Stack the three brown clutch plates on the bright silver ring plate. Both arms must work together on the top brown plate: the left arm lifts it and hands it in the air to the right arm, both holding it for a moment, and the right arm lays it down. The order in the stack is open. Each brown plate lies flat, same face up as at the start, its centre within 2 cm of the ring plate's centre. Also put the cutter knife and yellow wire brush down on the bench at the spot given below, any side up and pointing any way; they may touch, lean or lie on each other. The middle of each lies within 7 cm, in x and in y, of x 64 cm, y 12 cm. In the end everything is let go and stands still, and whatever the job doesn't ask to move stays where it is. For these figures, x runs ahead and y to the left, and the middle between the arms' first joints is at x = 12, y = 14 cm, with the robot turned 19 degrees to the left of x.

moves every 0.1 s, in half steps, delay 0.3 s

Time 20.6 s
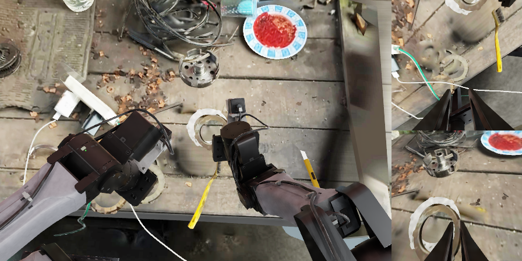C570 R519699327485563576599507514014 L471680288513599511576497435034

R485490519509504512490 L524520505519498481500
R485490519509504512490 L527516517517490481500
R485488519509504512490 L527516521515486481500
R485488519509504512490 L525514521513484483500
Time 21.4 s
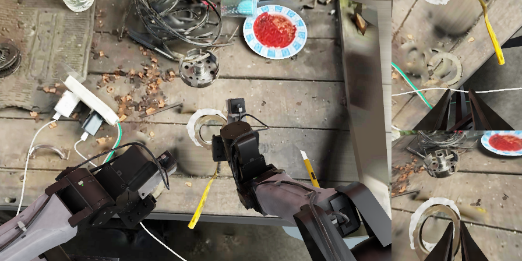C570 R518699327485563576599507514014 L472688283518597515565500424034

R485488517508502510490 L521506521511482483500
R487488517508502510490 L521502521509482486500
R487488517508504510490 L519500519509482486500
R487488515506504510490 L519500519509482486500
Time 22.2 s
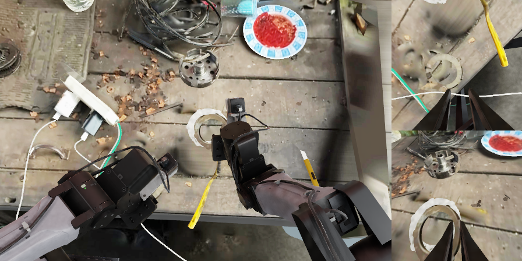C570 R518699327484562577599508514014 L472690283519597516564500424034

R487488515506504510490 L517500517507482488500
R487488515508504510490 L517498517507482488500
R487488515506504510490 L517500517507482488500
R487488515506504510490 L517498517507482488500
R487488515506502510490 L517500517507482488500
R487488515506504510490 L517498517507482488500
R487488515506504510490 L517500517507480488500
R487488515506504510490 L517500517507482488500
R487488515506504510490 L517498517507482488500
R487490515506504510490 L517498517507482486500
R487490515506504510490 L517498517507480486500
R487488515506502508490 L517500517507482488500
R487486515506502508490 L517500517507482488500
R487488513506502508490 L517500517507482488500
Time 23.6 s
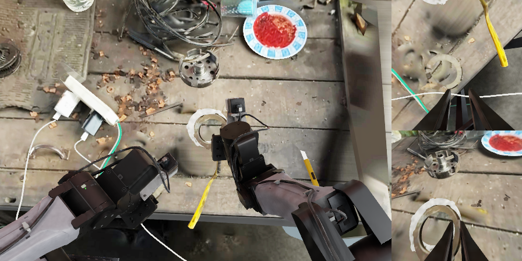C570 R518699327484562577599508514014 L472690283519597516564500423034

R487488513506502508490 L517498517507480486500
R487488513506502508490 L517498517507482488500
R487488513506502508490 L515498515507482488500
R487488513506502508490 L515498515507482488500
R489488513506502506490 L515498515507482488500
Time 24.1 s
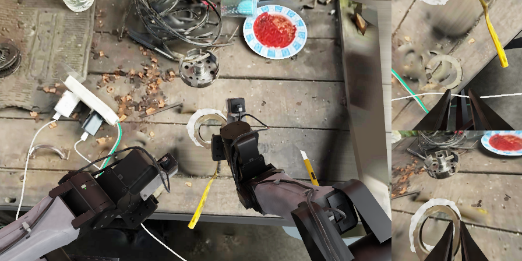C570 R518699327484562577599508514014 L472690283520597517564500423034

R491488512506502506490 L515498515505482488500
R492488510 L515496515505482488500
R494488508 L515496515505482488500
R494490506 L515496515505482488500
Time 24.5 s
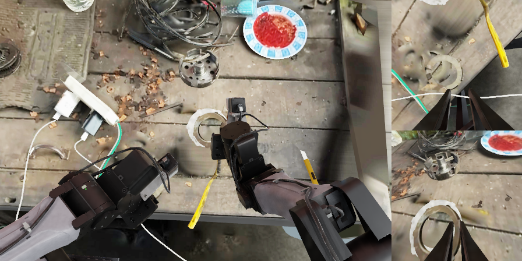C570 R518699328484561578599510513014 L472691283519597517564501423034

R494492506 L515496515505482488500
R494492506 L515496515505482488500
R494492506 L513498513505482488500
R494492506 L510498510504484490500
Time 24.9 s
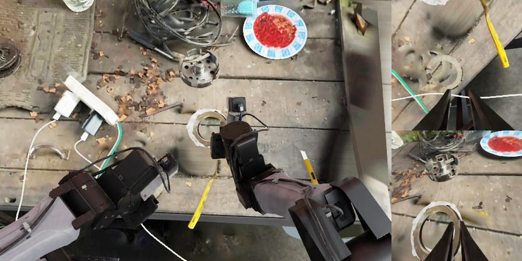C570 R517699328483560578599511512014 L473690283520596518564501424034

R496492504 L508496508504488492500
R494492504 L508494506502490494500
R496492504 L506494504502492494500
R494492506 L504494504502492494500
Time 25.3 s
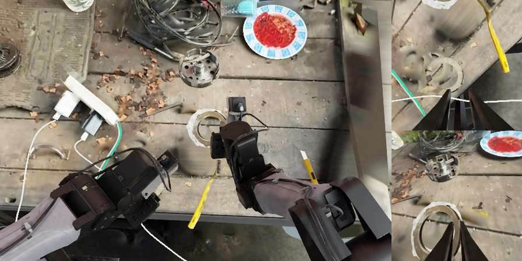C570 R517699328483560578599511512014 L474691285522596520568500426034

R496492504 L504494504502494496500
R498472500502498500514 L506506506502494496500
R500452496502498500512 L508518508502494496500
R509418484500498500510 L510532510502494496500
R519394473498498498500 L513540511500494496500
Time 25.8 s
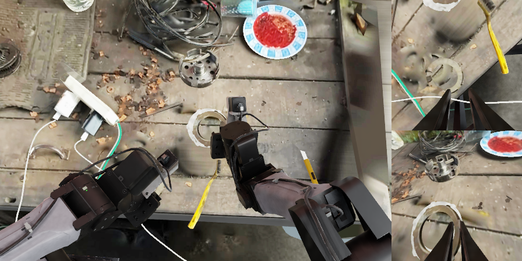C570 R517699328483560578599511512014 L474691285522595520568500427034

R554414452484494491500 L513534511500494496500
R587454432465490484500 L513524511502494496500
R618502411449486476500 L512516509502494494500
R618524397443480473500 L510518508502492496500
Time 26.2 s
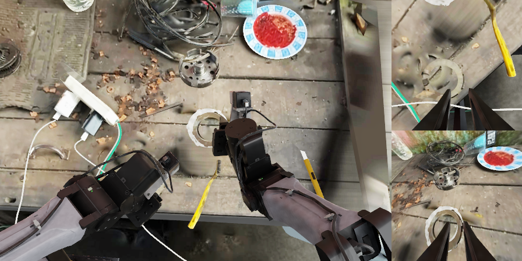C570 R519682327481555581598514513025 L474697285522596520568500427034

R609526387441474475500 L506520506500492496500
R601520383441470477500 L504522504498494498500
R599514383443468481500 L504520504500494498500
R595514380445466482500 L504520504500494498500
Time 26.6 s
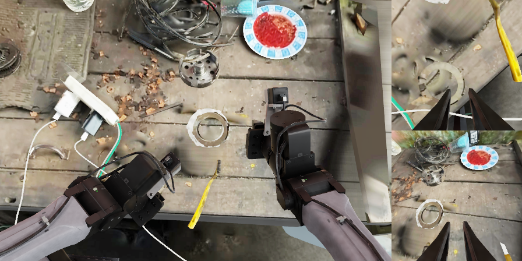C570 R537680320487568572599508510025 L475698286523595521568500427034

R581524380447466486500 L504518504500494496500
R567532385449466488500 L504518504498494496500
R544534400456468492500 L504514504498494498500
R528534417462470496500 L504514502498494498500
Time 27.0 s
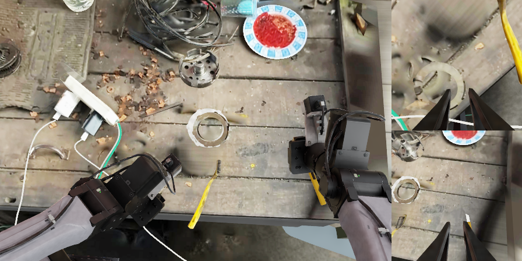C570 R561681307493585551599500514025 L475702286523595521568500427034

R505524438472476499500 L500514500498494498500
R492512454480480503500 L498514498496492500500
R484502467486486505500 L496514496496492500500
R485500471488490507500 L496514496494494502500
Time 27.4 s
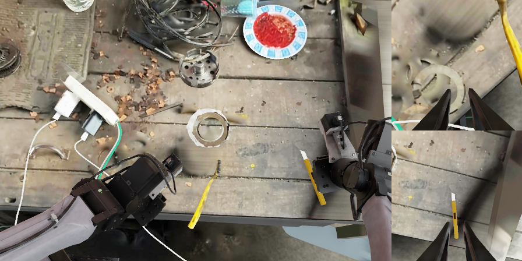C570 R569686297494593537597497522025 L476702287524594523568500427034

R487500473488492507500 L494514496494494502500
R487500473488494507500 L494514494494494502500
R487500475488494507500 L494514494494494502500
R487500475488496507500 L494514494494494502500
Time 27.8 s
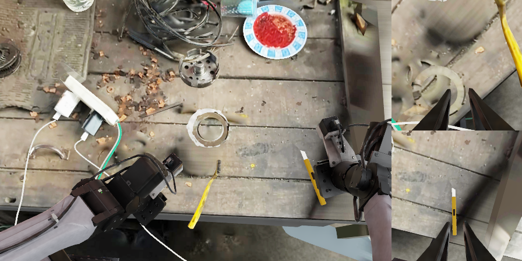C570 R569686296494593535596497526025 L476702287525594523568500427034

R487500475488496507500 L494514494494494502500
R487500475490496506500 L494514494494494502500
R487500475490496506500 L494514496494494502500
R487500475490496506500 L494514494494494502500
R487500475490496506500 L494514494494494502500
R487500475490496506500 L494514494494494502500
R487500477490496506500 L494514494494494502500
R489498480492496506500 L494514494494494502500
R493496486494498504500 L494514494494494502500
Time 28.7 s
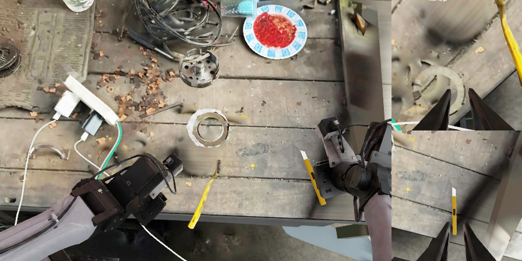C570 R569686296493594535596497527025 L476702287525594523568500427034

R496496490 L494514494494494502500
R496496492 L494514494494494502500
R496496492 L494514496494494502500
R496496494 L494514494494494502500
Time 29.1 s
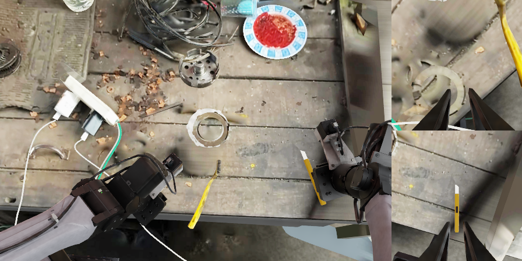C570 R568686294491594532596500528025 L476702287525594523568500427034

R498498494 L494514494494494502500
R498498496 L494514494494494502500
R498498496 L494514494494494502500
R498498496 L494514494494494502500
